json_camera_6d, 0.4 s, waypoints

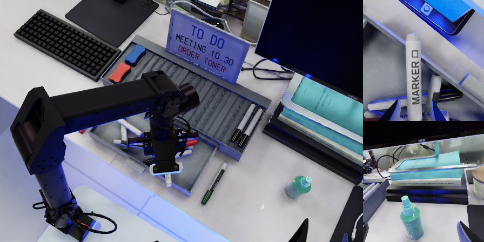R 305 234 667, 30 -82 48, 94 35 2, 88. L -43 94 824, 2 68 73, -99 9 -6, 29. Camera 867, 0 -43 -90
{"right": {"position": [0.305, 0.234, 0.667], "rotation": [0.187, -0.444, -0.876, 0.936, 0.353, 0.021], "gripper": 0.088}, "left": {"position": [-0.043, 0.094, 0.824], "rotation": [0.106, 0.725, -0.681, -0.994, 0.089, -0.059], "gripper": 0.029}}

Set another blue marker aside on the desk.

{"right": {"position": [0.305, 0.234, 0.667], "rotation": [0.187, -0.443, -0.877, 0.936, 0.352, 0.021], "gripper": 0.088}, "left": {"position": [-0.040, 0.104, 0.838], "rotation": [0.113, 0.730, -0.674, -0.993, 0.108, -0.049], "gripper": 0.004}}
